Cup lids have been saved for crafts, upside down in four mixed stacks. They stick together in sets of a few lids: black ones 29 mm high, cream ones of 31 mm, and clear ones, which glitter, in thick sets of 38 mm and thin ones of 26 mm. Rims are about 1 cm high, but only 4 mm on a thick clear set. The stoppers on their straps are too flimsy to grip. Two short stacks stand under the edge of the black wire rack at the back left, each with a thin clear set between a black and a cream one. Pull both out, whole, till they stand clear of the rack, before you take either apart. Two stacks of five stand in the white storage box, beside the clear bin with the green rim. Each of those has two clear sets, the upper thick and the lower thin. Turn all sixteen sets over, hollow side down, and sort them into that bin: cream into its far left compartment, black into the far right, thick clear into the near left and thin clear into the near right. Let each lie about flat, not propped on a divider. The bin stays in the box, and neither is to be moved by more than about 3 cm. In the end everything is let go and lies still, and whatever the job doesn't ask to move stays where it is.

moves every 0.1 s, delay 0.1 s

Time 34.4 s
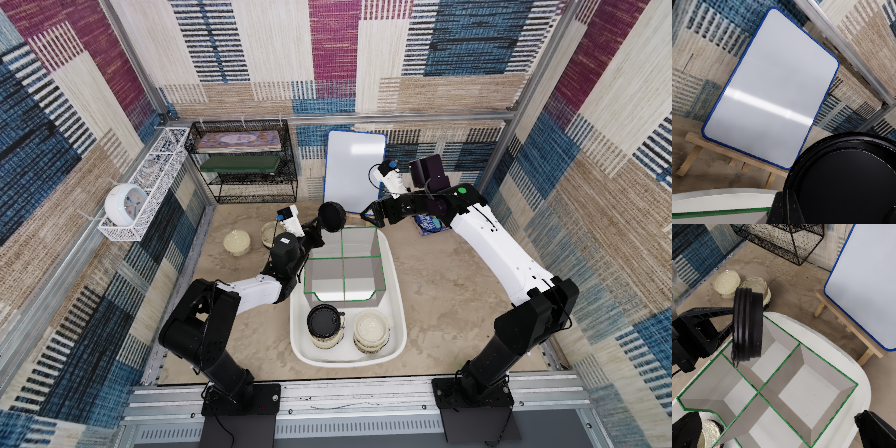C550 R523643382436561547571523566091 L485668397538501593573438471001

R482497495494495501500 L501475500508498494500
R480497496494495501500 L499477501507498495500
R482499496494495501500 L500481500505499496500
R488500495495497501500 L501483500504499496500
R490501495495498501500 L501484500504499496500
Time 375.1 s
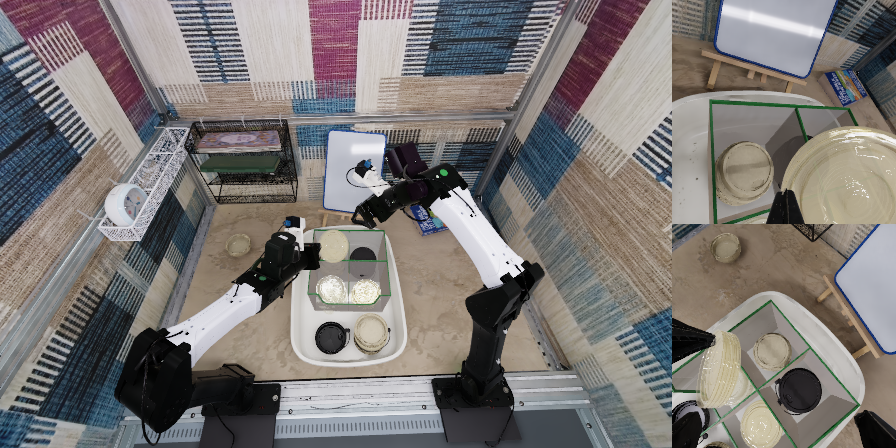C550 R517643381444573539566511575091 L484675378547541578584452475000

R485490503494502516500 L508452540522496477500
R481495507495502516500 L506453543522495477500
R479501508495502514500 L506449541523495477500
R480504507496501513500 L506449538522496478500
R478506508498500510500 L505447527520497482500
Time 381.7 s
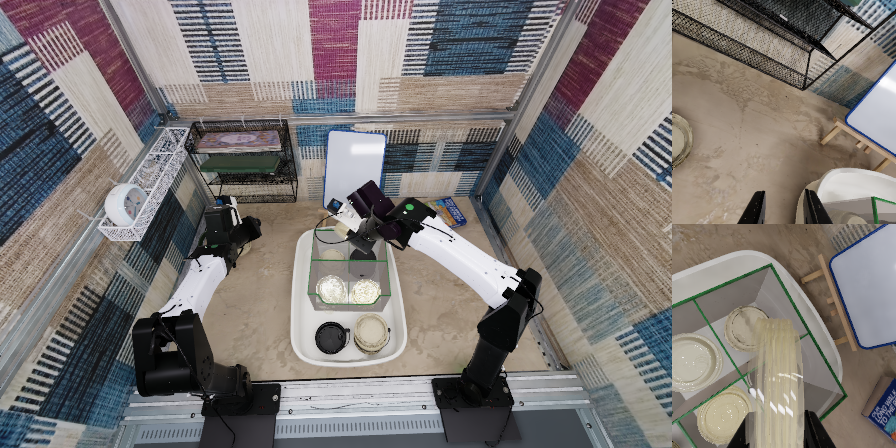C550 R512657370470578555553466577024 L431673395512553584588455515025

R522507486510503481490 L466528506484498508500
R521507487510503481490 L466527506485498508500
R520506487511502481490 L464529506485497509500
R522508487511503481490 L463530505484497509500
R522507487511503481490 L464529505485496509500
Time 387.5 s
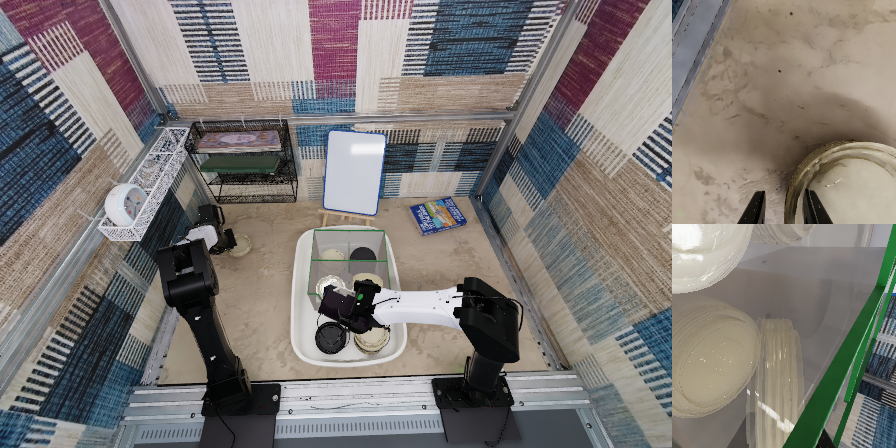C550 R522697352519556581510417555024 L391717405478587545590500543025

L501505498
L501503499
L501503498
L501503498
L501503498
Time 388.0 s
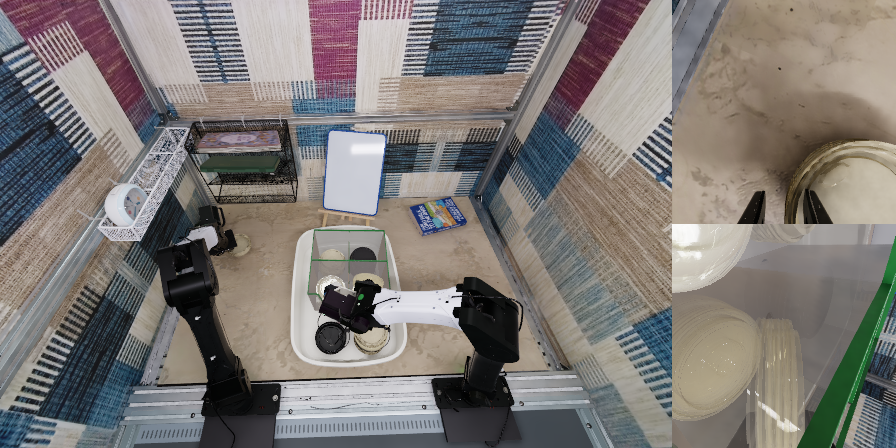C550 R523697352519556581511417555024 L390718405478586545590500543025

L501503498
L501503498
L501503498
L501503498
L501503498
L501503498
R500500500499501499514 L501503498499501500475
R500500500499501499513 L501503498499501500475
R500499500499501500510 L501503497499500500491
R499497501 L501503497
R498496501 L501503497
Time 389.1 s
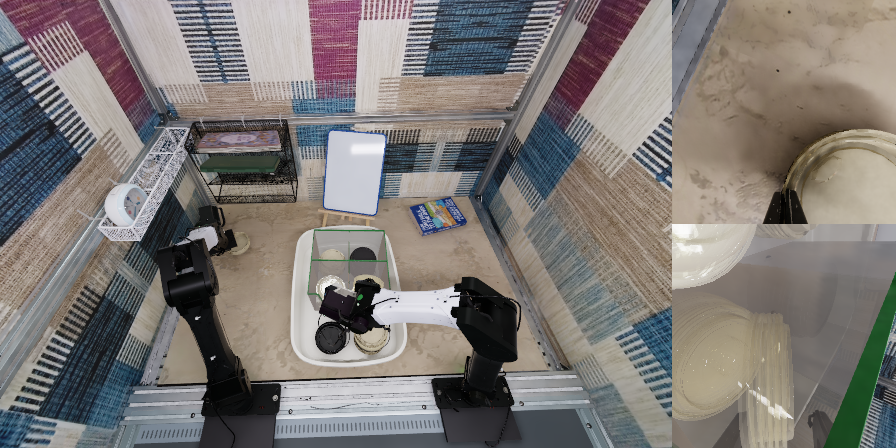C550 R523698352520556580511417555035 L391718406478586546591500542003

R497497501 L501503497
R495492491 L500500497
R494487482 L500497498
R493478477 L500491499
R493472473 L500486499
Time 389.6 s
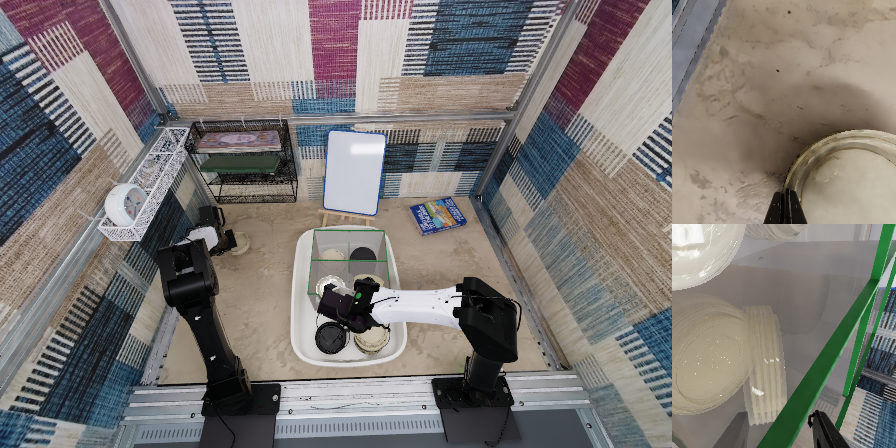C550 R522695350520556580513417555035 L391718406478586546591500542003

R499472480498500503500 L500477500
R504474487495501507500 L499469501
R507474494492501513500 L501453503505501498498
R503471497490501519500 L502437506511502497498
R501472501489501520500 L507424510518504495498
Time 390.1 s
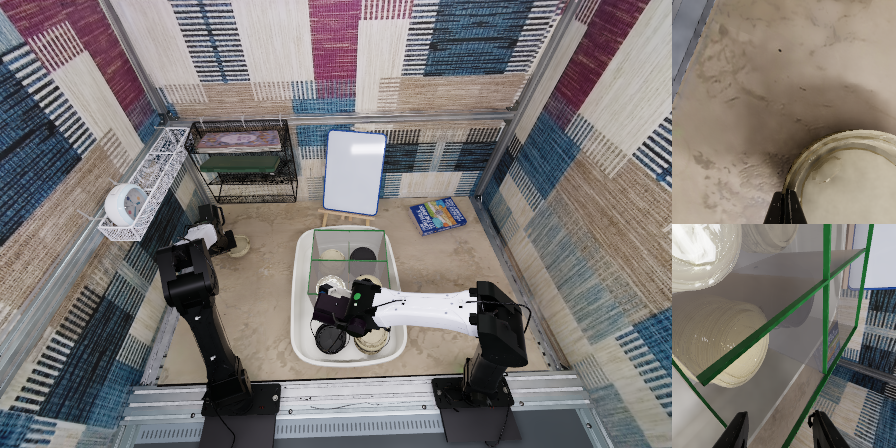C550 R520685345516560579519420557035 L392717402481590540591501542003

R498483500491499513500 L505426514519503497498
R496488499491497511500 L509423516522504497498
R496489499491497511500 L514428514522504496498
R497483503491497514500 L521430511523505494498
R496475506491498517500 L526426511526505493498
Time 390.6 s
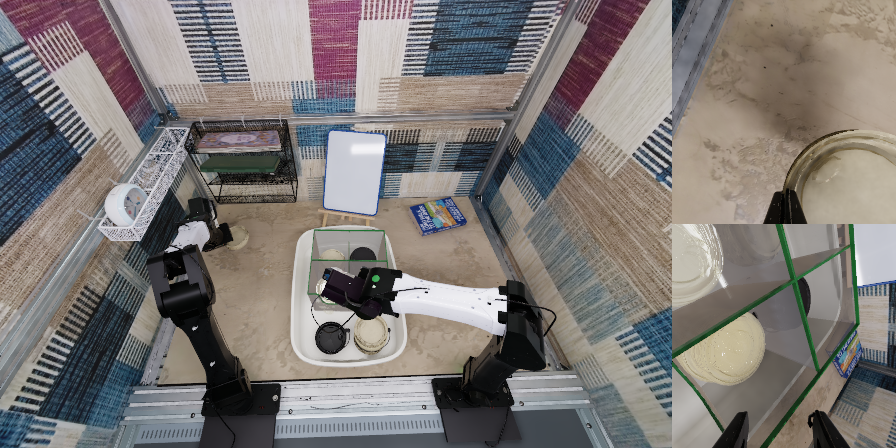C550 R520678348508569572535431563035 L396703401490586550592489538003

R494475505492497517500 L527425513528505493498
R493476506492496518500 L532425515529505492498
R493478505491496518500 L535427516530505492498
R492478506492496518500 L538430516529505492498
R489475507493495519500 L541432515530505492498
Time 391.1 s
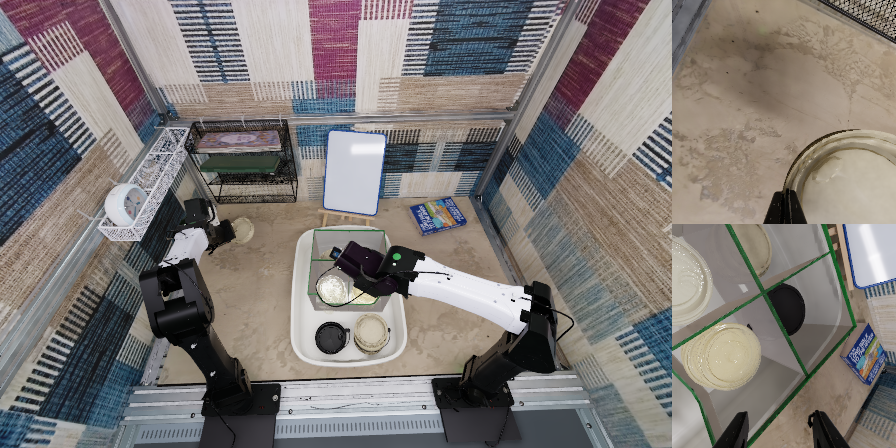C550 R521669353497576565550445567035 L406692400501577564591473532003

R489475507493495519500 L542431514530505492498
R489474508493495519500 L543431513531505492498
R489479504495495515500 L530435514527504495498
R488480503495494514500 L531436514527503495498
R488481504494494515500 L535437512528503494498
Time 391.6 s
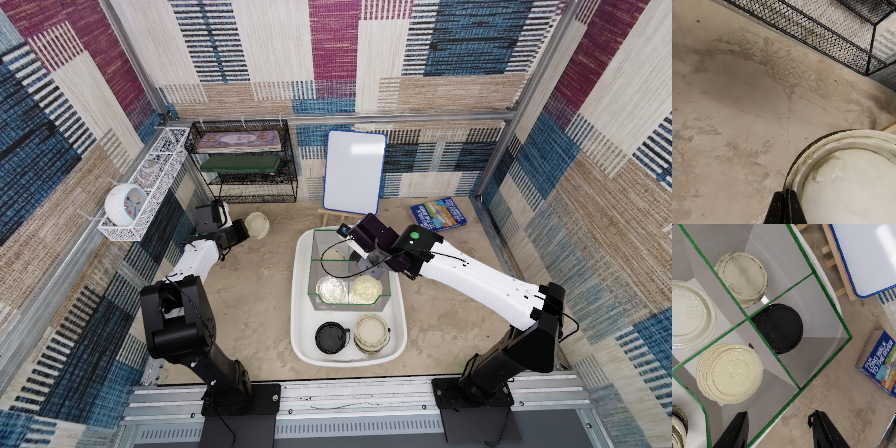C550 R521663358485579560559458569035 L419687400510566575589461523003

R490477509494495517500 L542437508529504493498
R490483506495495513500 L534438510526504494498
R488486505495494512540 L532435511528503494498
R487488506493494513540 L536435510528503493498
R487485511493495515539 L543438505529503492498
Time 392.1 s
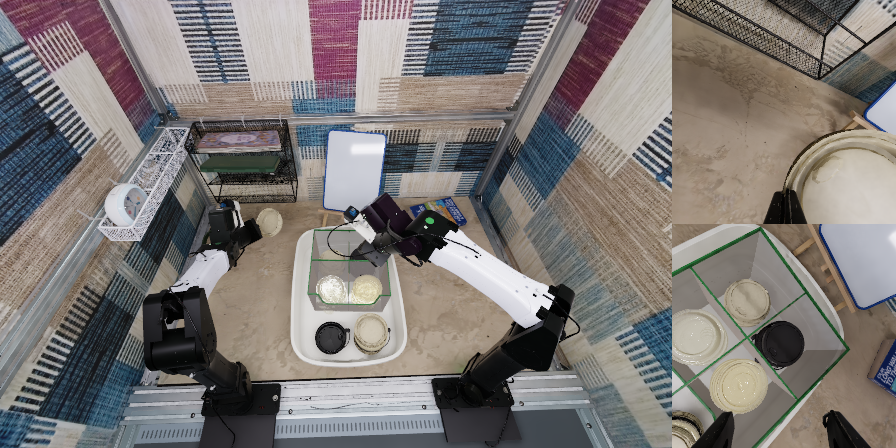C550 R520656362474579556565471571064 L432683399517555582587452514003

R489488507495495512518 L534438507526502494498
R486487506495494513510 L531436507527501494498
R485486506494494514500 L532435507528500493498
R486482512493495516500 L539437503529501492498
R488487508495495513500 L531439504526501493498
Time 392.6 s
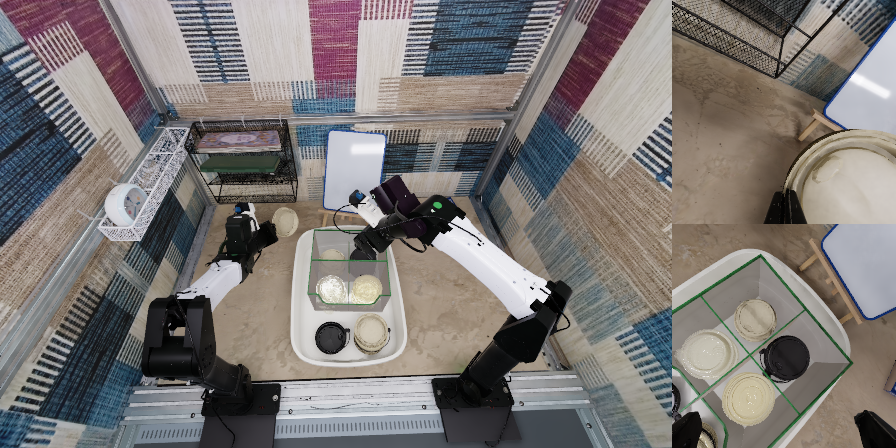C550 R520650369463578551569486571091 L450681398526542587583445502003

R486488506494495514500 L530437504527500492498
R485488506493495515500 L531435504528500491498
R484483512493496517500 L539437501529500489498
R486486508495496514500 L531440501526501490498
R484488507494495515500 L529442502525500490498
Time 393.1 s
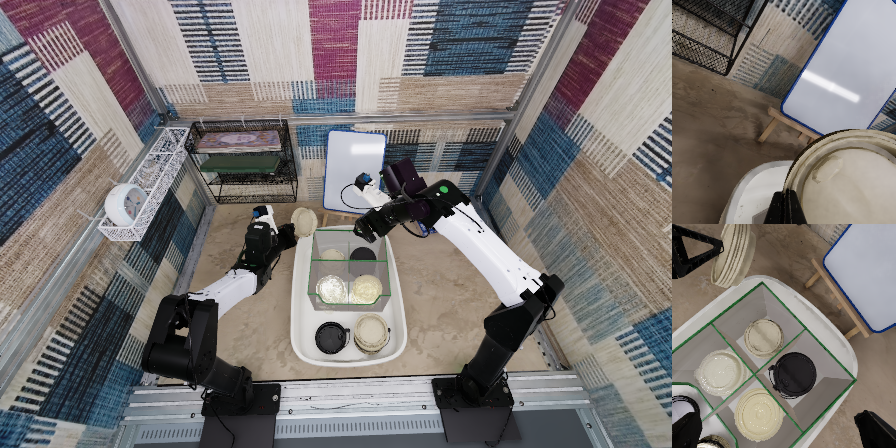C550 R519645375453575547571500570091 L465677397532528590580441490003

R483488507494495516500 L531446503525499489498
R482485513493496518500 L539450500525500489498
R484488509495496514500 L531453499522501490498
R480490509495495515500 L528450500522500489498
R477493509494495517500 L529446500524499487498
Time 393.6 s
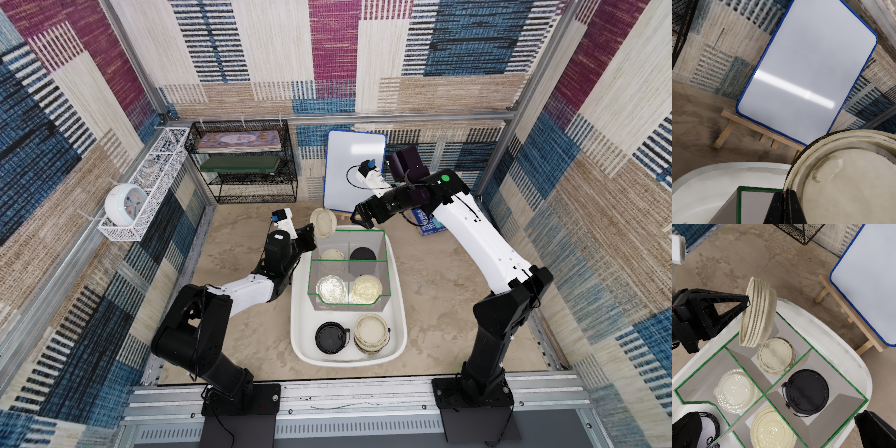C550 R517642380444571542571515569091 L478675397536516592577439481003

R477494512494496518500 L533449499523500487498
R473499514497496515500 L526452498520500488498
R470501511500496512500 L509449500518498489498
R470501509502495510500 L500447502516498490498
R475500507503495508500 L498450501515498491498
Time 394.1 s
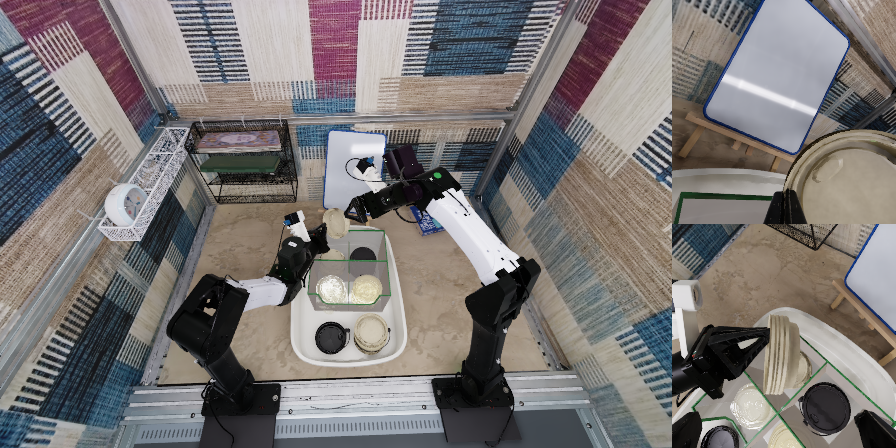C550 R513645385438568538570527566091 L487675396538507592574438474003

R475503504502495507500 L500454501513499491498
R476505503502495505500 L500455501513499492498
R477506502501495505500 L500458500512500492498
R478506503502495504500 L500463500510500494498
R480505503502495504500 L500472499508500495498
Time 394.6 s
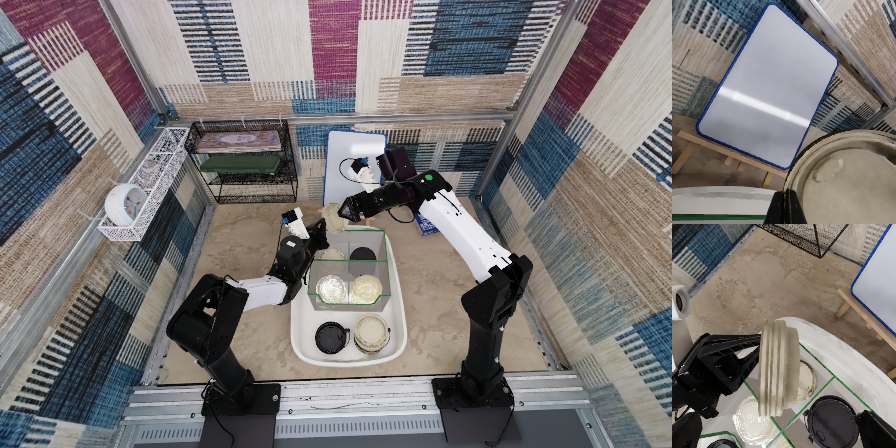C550 R508647387436566538569529566091 L487668397536498593572437471003

R481505503502495504500 L500482498505500497498
R481504503502495504500 L500494499
R483503502502496504500
R484500500502496504500 L500504500
R486498499503496504500 L500504500
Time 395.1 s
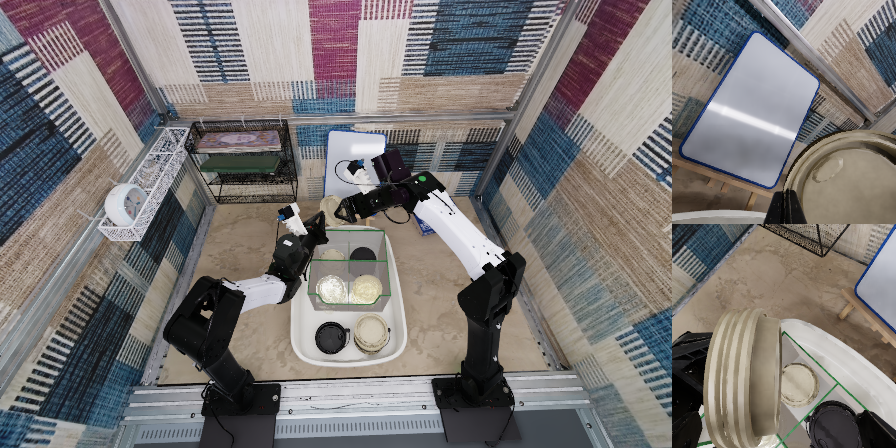C550 R507649388436566538569529566091 L487662397536491593569436467003

R487498499503496504500 L501504500
R488499499503496504500 L501504500
R488498499503496503500 L500504500
R490496498502496503500 L500504500
R492494498502496503500 L500504500
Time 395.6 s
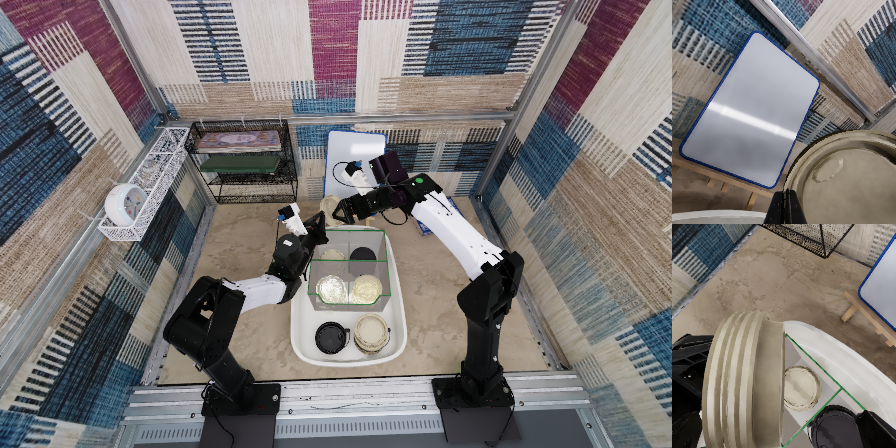C550 R505650388435566538568529567091 L487662397536491593570436468003

R495496499501497502500 L500503500
R498497500 L500503500
hold
hold
hold
